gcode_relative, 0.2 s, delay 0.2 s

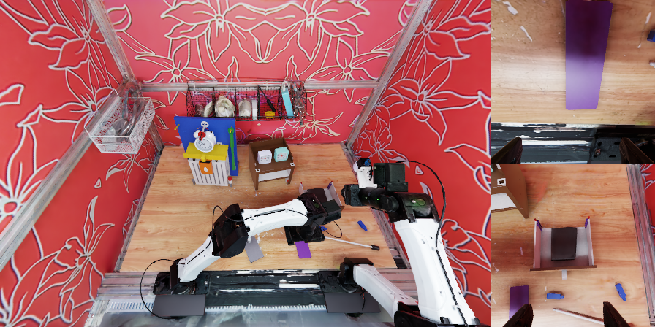R 228 -309 268, 64 0 -77, 0 -100 0, 59. L 122 -145 102, -3 -8 -100, 11 -99 8, 81. Camera -153 63 862, 66 0 -75, -1 -100 -1

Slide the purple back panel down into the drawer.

T2 G91 G1 X-1.0 Y-6.6 Z-5.8 A0.2 B-0.2 C-0.2 S81.8
